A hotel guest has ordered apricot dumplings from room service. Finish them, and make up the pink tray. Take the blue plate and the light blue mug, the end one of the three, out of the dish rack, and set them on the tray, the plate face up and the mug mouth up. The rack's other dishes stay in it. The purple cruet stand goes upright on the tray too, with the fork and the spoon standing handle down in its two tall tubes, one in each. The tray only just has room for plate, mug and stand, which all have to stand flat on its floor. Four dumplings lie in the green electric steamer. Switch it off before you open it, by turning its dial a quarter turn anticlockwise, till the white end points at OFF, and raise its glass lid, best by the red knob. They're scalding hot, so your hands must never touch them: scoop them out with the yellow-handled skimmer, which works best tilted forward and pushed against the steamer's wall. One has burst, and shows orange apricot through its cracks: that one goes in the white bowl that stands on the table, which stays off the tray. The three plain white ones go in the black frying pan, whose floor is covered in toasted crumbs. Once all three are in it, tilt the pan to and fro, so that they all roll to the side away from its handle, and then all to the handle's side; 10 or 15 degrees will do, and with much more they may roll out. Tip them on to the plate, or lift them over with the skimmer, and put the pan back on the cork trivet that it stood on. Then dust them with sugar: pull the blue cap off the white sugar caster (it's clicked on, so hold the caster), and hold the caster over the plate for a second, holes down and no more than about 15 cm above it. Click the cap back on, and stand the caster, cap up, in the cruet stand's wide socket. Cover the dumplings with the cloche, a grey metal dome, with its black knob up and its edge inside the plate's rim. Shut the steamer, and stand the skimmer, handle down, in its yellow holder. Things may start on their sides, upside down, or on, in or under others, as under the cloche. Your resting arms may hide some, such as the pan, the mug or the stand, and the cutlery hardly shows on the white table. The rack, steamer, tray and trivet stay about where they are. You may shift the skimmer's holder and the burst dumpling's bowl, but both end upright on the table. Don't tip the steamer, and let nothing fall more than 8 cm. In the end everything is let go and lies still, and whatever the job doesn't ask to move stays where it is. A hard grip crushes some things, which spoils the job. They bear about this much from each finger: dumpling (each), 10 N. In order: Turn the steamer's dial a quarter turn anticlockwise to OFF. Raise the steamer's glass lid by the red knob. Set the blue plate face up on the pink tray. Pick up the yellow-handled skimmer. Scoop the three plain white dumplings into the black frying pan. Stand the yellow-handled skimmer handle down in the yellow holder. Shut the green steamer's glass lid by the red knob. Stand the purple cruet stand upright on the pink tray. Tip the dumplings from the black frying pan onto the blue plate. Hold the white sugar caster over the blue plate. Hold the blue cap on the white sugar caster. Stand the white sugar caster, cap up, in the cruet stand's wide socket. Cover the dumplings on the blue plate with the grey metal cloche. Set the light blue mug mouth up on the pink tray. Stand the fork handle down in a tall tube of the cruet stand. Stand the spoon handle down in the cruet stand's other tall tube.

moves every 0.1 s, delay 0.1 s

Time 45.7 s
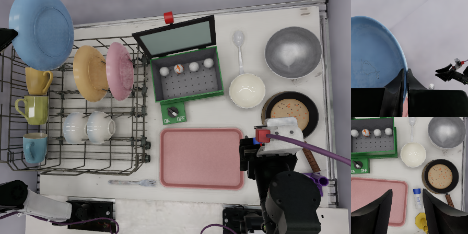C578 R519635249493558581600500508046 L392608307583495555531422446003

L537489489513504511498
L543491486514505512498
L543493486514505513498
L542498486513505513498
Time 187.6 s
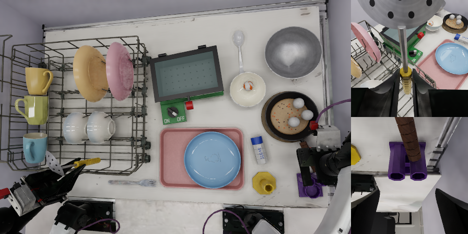C578 R571699216502599483600499508086 L410641232570513570571501429016

R502537494500500499500
R499535491498500501500
R499529493
R499522495500500500500
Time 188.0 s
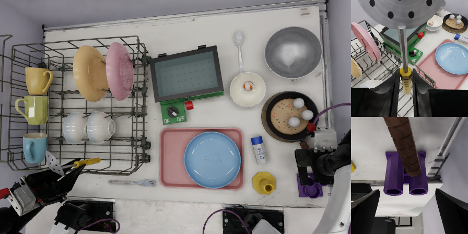C578 R571707214501598483600500508086 L410641232570513570571501429016

R498517495500500500500
R498513496
R498510497
R497509497
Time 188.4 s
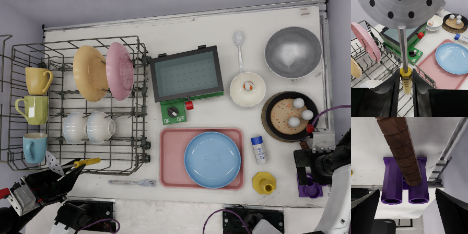C578 R572710213502599483600500507086 L410641232570513570571501429016

R497508496
R497508496
R496508495
R497506496498500501460
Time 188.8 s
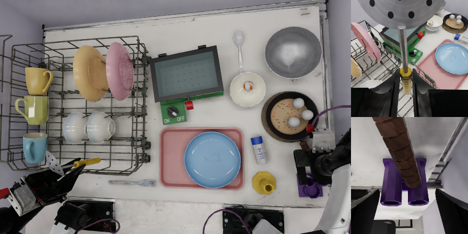C578 R571711213501598483600500507086 L410641232570513570571501429016

R498504498499500500460
R500501500500500500460
R500501500500500500460
R499501500500500500460
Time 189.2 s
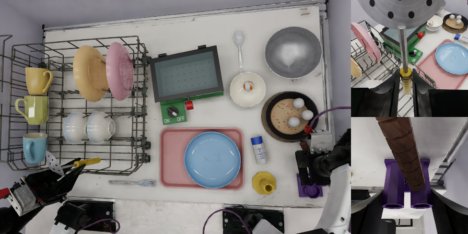C578 R571712212501598482600501507067 L410641232570513570571501429016

R499501500500500500460
R495489495498500502490
R491477489495500504490
R491465489497500502490
R492452488499500501490
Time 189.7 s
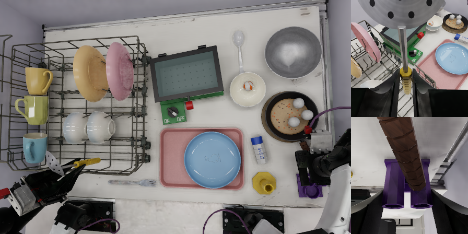C578 R569711211498598480600503507067 L410641232570513570571501429016

R497450492
R501453496504500496490
R500466496502500497490
R498477495
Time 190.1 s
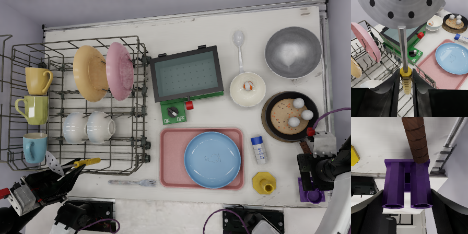C578 R569702210500598483600501507067 L410641232570513570571501429016

R499481496
R501482498
R501483498
R502483499
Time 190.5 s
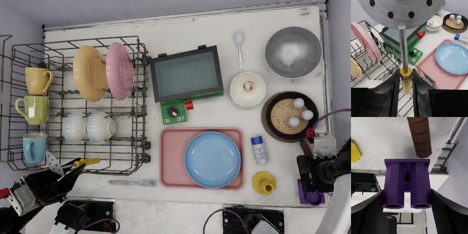C578 R568701209499598481600502507067 L410641232570513570571501429016

R502484499
R501488499
R500494498
R500499497
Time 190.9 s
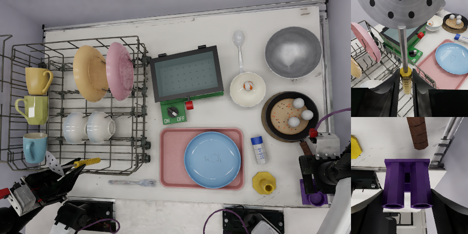C578 R569697210500599483600501507067 L410641232570513570571501429016

R501501498
R502502499
R502502500
R502502500
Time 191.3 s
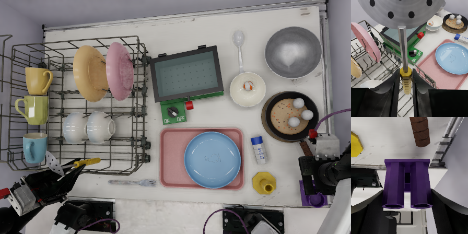C578 R568697209500598482600501507067 L410641232570513570571501429016

R501502500
R501502501
R501502501
R501502501
R501502501
hold
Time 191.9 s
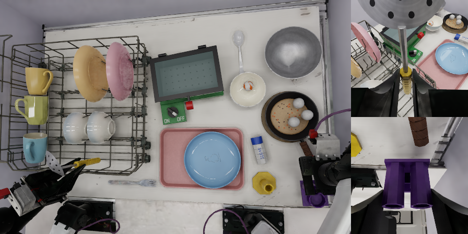C578 R569697209501598482600500507067 L410641232570513570571501429016

hold
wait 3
R496487495498500502490
R493472492496499504490
R494462500498496502490
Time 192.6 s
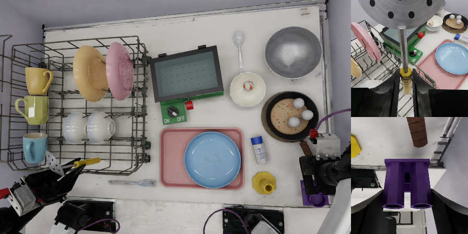C578 R569696209500598482600501507067 L410641232570513570571501429016

R496457509501493500490
R495470508501493500490
R493482504500495501490
R492491499499497501490
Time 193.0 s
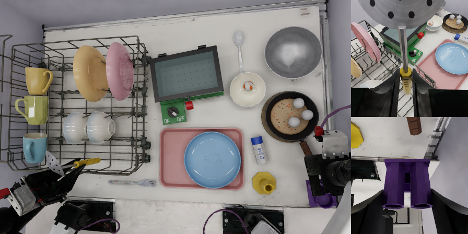C578 R570687212502599483599500511067 L410641232570513570571501429016

R493492498
R495493500
R495493500
R496493500
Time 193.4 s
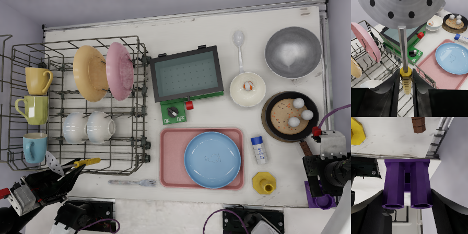C578 R568687211501598482599501512067 L410641232570513570571501429016

R498494501
R499495501
R500497501
hold
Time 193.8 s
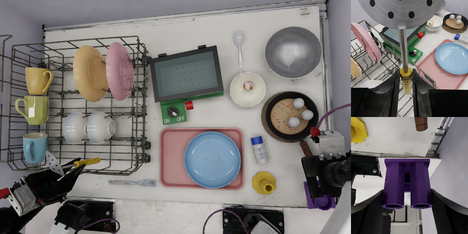C578 R568685211502598483599500513067 L410641232570513570571501429016

hold
R495501510500491500490
R490502519500483500490
R485502527501475501490
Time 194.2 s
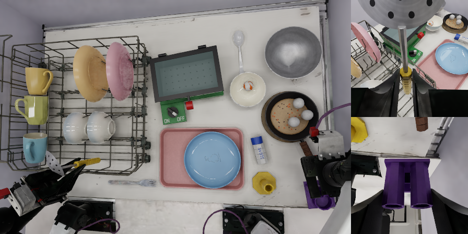C578 R566685213503598482598501519067 L410641232570513570571501429016

R484503529501473501490
R484503528501473501490
R483503529502473500490
R481504529502473500490
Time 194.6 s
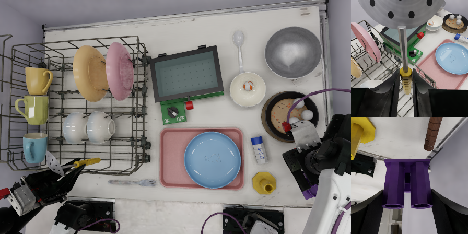C578 R560685220506598483590502543067 L410641232570513570571501429016

R480504529502473500490
R479504528502474500490
R478504526502474500490
R476504526502474500490
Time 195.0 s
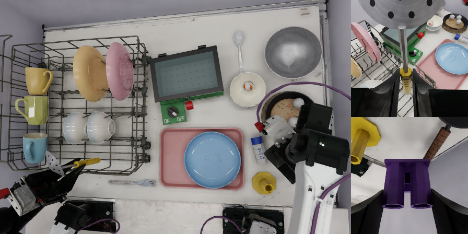C578 R551685228510599486572503569067 L410641232570513570571501429016

R475504525502474500490
R473504524502474500490
R472505523502474500490
R471505522502474499490
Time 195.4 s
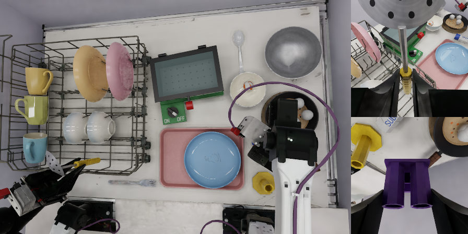C578 R542685234512599490550503586067 L410641232570513570571501429016

R470505521502474499490
R469505519502474499490
R468505517502474500490
R467505516501474500490
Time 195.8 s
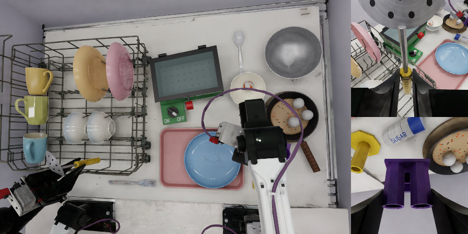C578 R531685238514599494525502597067 L410641232570513570571501429016

R466505514501473500490
R464505513502473500490
R463506512502473500490
R462506510502474500490
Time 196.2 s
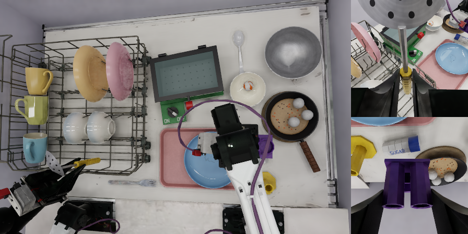C578 R519685240514599498497502600067 L410641232570513570571501429016

R462506508502474499490
R462506506502474499490
R461506504502474499490
R461507502502474500490
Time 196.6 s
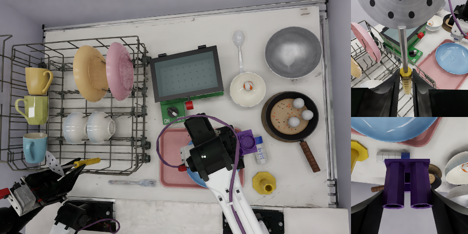C578 R506685240514599503469502595067 L410641232570513570571501429016

R461507501502474500490
R460507499502474500490
R460507496502474500490
R460507493501474500490
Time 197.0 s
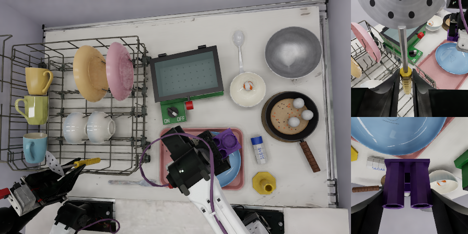C578 R494685238512599507444501583067 L410641232570513570571501429016

R460508492501474500490
R460508490502474500490
R460508488502474500490
R460508486502473500490
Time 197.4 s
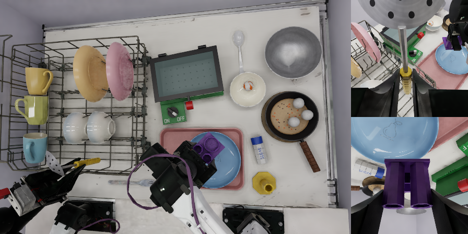C578 R482685232510599510424501564067 L410641232570513570571501429016

R461508484502473500490
R462508482502474499490
R462508480502474499490
R463509477502474500490
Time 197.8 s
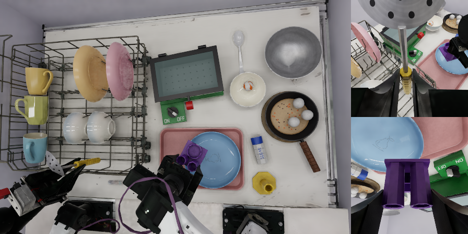C578 R472685225508599512410501544067 L410641232570513570571501429016

R464509476502474500490
R461509477503476502490
R459509478504477504490
R466509486504483505490
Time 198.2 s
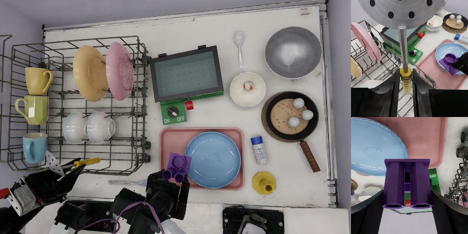C578 R461685215503599515401500515067 L410641232570513570571501429016

R473522490503487503490
R481532493502491502490
R486535495502493500490
R491536498501496499490
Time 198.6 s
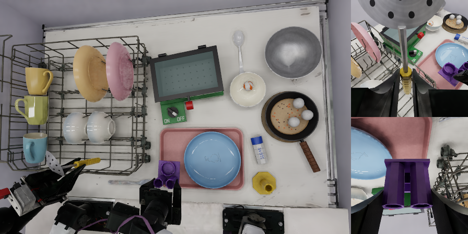C578 R456689210499599516400499503067 L410641232570513570571501429016

R492532502
R495530503501499500490
R496528503
R496525503
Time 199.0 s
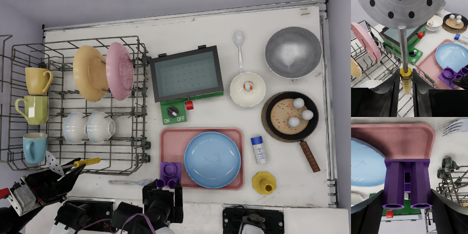C578 R456695209500599516400500501067 L410641232570514570571501429016

R496524503501500500490
R497523503
R498522503501500499490
R499522503
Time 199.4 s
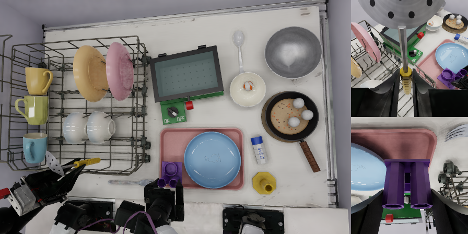C578 R456698209500599516400500501067 L410641232570514570571501429016

R499521503
R498518503
R498516503
R497514503
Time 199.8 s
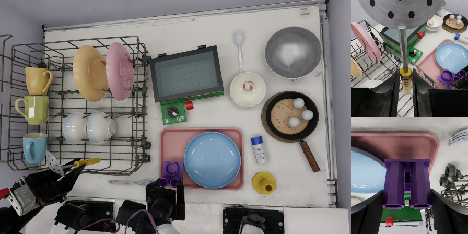C578 R456700209501599516400500501067 L410641232570514570571501429016

R498513503
R499513503
R499513503
R499512503
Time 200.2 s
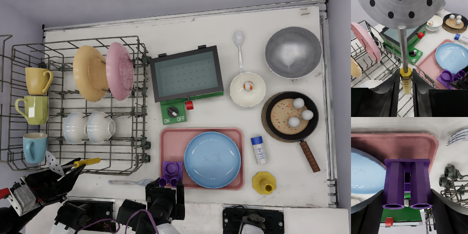C578 R456702209501599516400501501067 L410641232570514570571501429016

R498507502
R498502502
R498499501
R500499501
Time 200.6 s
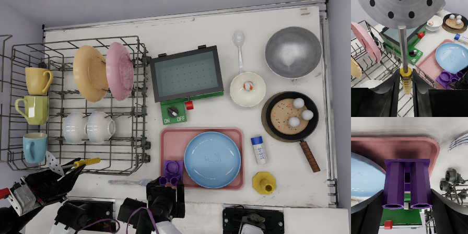C578 R456704210501599517400500501067 L410641232570514570571501429016

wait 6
R498504500
R495509501500500502490
R496514501
R497518501500500501490
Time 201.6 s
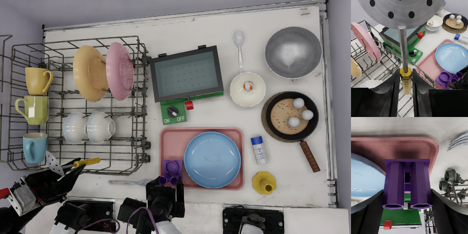C578 R455705210500599517400500501067 L410641232570514570571501429016

R497518500
R497516500500500500490
R497513500
R498510500500500500490
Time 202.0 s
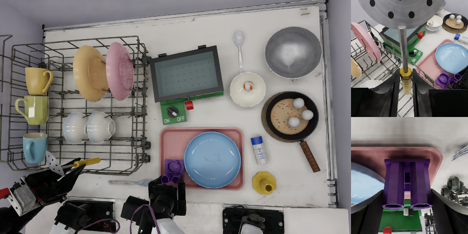C578 R456710210502599517400501501067 L410641232570514570571501429016

R498507501
R499505501
R499503501
R499503500
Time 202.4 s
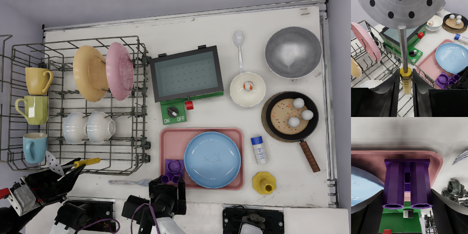C578 R456711210501599517400501501067 L410641232570514570571501429016

R499503500499500500518
R499503500499500500518
R499503500499500500518
R500503498
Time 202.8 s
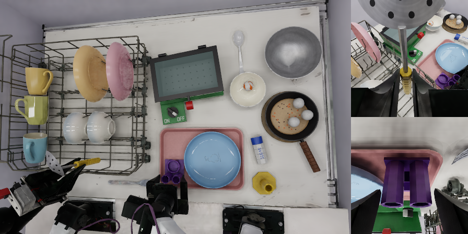C578 R455711210501598518400501501084 L410641232570514570571501429016

R501503497
R501503497
R501503497
R505495496498501498500
R509487494498501496500
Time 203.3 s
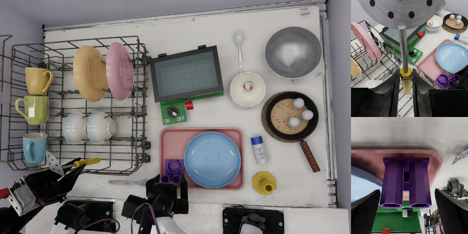C578 R455711211501598518400501501084 L410641232570514570571501429016

R506478493499501498500
R501469493
R494466495500501504500
R492466495500500506500
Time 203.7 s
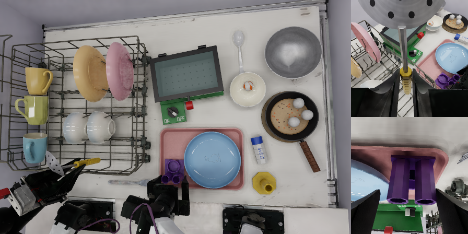C578 R457707210505598517400505501084 L410641232570514570571501429016

R494475494500500505500
R496482494500500503500
R496487494
R496488494
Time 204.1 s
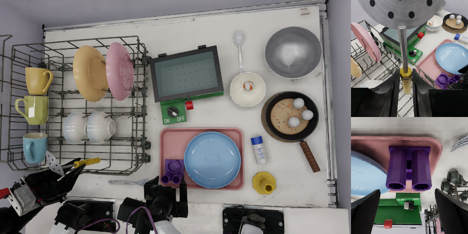C578 R456704210504598517400504501084 L410641232570514570571501429016

R496488495500501503500
R495488495500501503500
R495489496500501504500
R497492497500501503500
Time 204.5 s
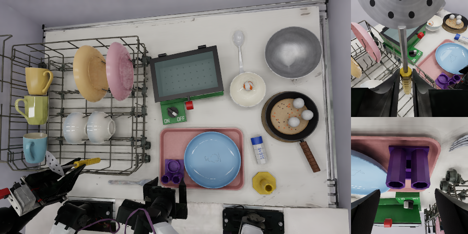C578 R456703209503598517400503501084 L410641232570514570571501429016

R500496499
hold
hold
hold
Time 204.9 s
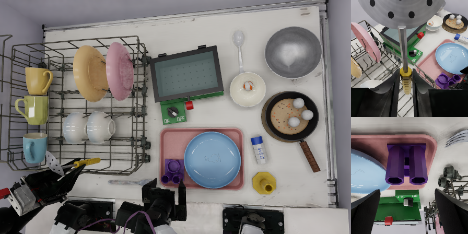C578 R455701209501598517400501502084 L410641232570514570571501429016

hold
R507490504500501499500
R515479507499503499500
R523475512499510500462
R530476516499516501462
R537486518499522501473
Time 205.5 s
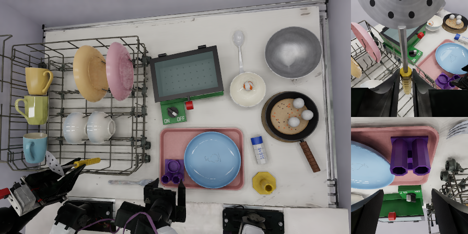C578 R459694211500599517400498508048 L410641232570514570571501429016

R540494516499525500500
R541498515498526500500
R543502514498527499500
R545505513497528498500
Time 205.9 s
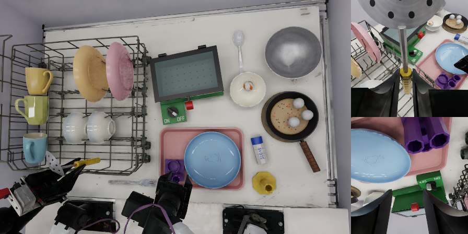C578 R469690217500599517405494532047 L410641232570514570571501429016

R545506512497528498500
R544506511497527498500
R544506511496527499500
R543505511496527499500
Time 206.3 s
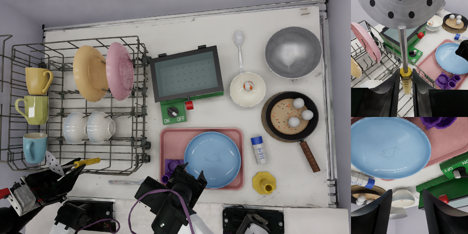C578 R480689222503599516418493557047 L410641232570514570571501429016

R542505511496527499500
R541505510496527499500
R541505509497527500500
R541504509497527500500
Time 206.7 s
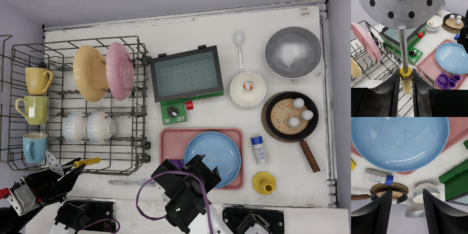C578 R492688227505599513437493578047 L410641232570514570571501429016

R540503510497527501500
R539504510496526501500
R537503511497526501500
R535501512497526501500
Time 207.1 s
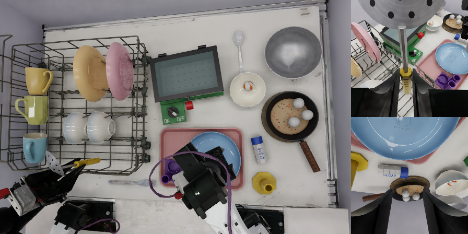C578 R504688231507599510462494592047 L410641232570514570571501429016

R534499513498526502500
R534500515497527502500
R534501514497527502500
R533502514496527502500
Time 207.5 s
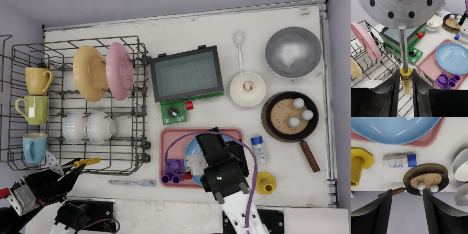C578 R515686236507599508489493599047 L410641232570514570571501429016

R533501514497527502500
R534501514497527502500
R534502515498527502500
R534504514498527503500
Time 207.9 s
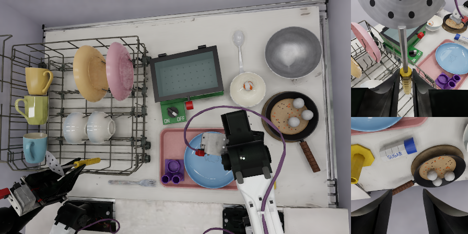C578 R526684241507600505518494598047 L410641232570514570571501429016

R534506513498527503500
R534510510499527503500
R534513508499527503500
R534517505500527503500
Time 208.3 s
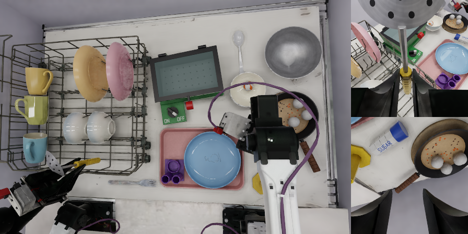C578 R537685243506600502544495590047 L410641232570514570571501429016

R535519505501528503500
R536523503502528503500
R537526501502527503500
R536531496501527503500
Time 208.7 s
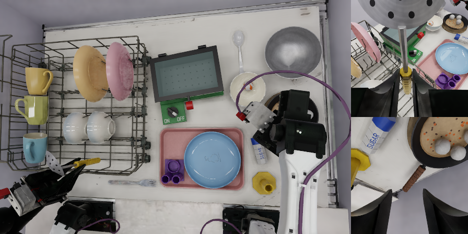C578 R548689243504600502568495574047 L410641232570514570571501429016

R535537490500526503500
R524533490499519502500
R522532490499517502500
R520529491499516502500
